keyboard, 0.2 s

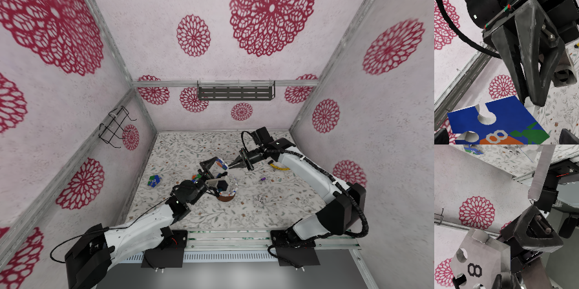R 61 521 303, -89 40 -22, 35 30 -89, 8. L 13 519 305, 67 -9 74, 49 80 -34, 93. Camera 799, 0 77 64, 100 0 0

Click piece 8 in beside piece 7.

R> x8
